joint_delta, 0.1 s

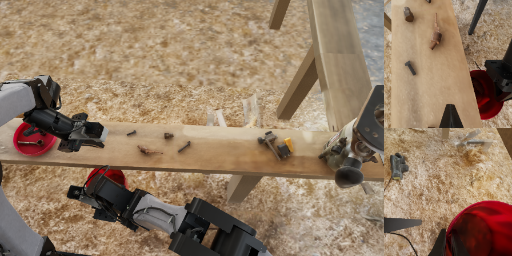R joints 71 152 103 4 -7 -15, 186 290 -74, 11 70 -71, 99 -7 8, 8. L joints 13 114 72 -61 38 114, 312 281 42, -6 -63 -77, -99 10 -1, 0. Camera 61 -11 766, 42 6 -91, 12 -99 -1

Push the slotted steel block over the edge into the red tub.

R495499505492484483492 L534573588463553500500
